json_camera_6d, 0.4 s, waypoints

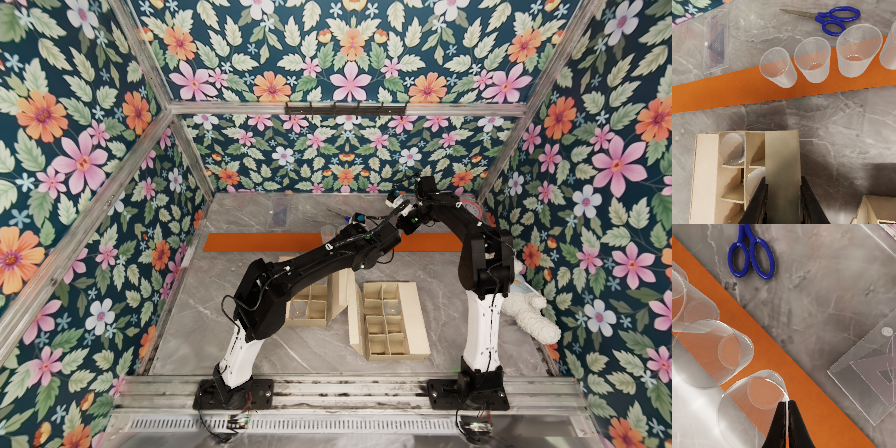R 226 6 1023, -36 28 89, 69 -56 46, 3. L 21 85 852, -27 3 96, 93 25 25, 20. Camera 883, 0 -63 -78
{"right": {"position": [0.226, 0.006, 1.023], "rotation": [-0.626, -0.780, -0.007, 0.690, -0.558, 0.461], "gripper": 0.003}, "left": {"position": [0.021, 0.085, 0.852], "rotation": [0.235, -0.967, 0.099, 0.935, 0.253, 0.249], "gripper": 0.020}}

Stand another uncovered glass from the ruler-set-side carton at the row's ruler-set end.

{"right": {"position": [0.228, 0.010, 1.017], "rotation": [-0.629, -0.777, 0.033, 0.690, -0.538, 0.484], "gripper": 0.020}, "left": {"position": [0.025, 0.077, 0.841], "rotation": [0.269, -0.958, 0.102, 0.935, 0.285, 0.210], "gripper": 0.035}}
